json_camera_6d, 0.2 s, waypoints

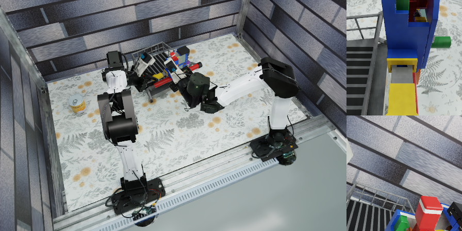R -3 -196 994, -43 -77 48, 82 -55 -14, 0. L -83 -158 1062, 75 -12 66, 54 68 -49, 29. Camera 955, 0 -59 -81
{"right": {"position": [-0.003, -0.196, 0.994], "rotation": [-0.367, -0.333, -0.869, 0.825, -0.548, -0.138], "gripper": 0.000}, "left": {"position": [-0.083, -0.158, 1.062], "rotation": [0.391, -0.720, -0.573, 0.540, 0.684, -0.491], "gripper": 0.029}}

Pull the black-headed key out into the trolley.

{"right": {"position": [-0.003, -0.196, 0.993], "rotation": [-0.365, -0.333, -0.869, 0.825, -0.548, -0.137], "gripper": 0.000}, "left": {"position": [-0.087, -0.159, 1.051], "rotation": [0.386, -0.706, -0.594, 0.534, 0.696, -0.480], "gripper": 0.019}}
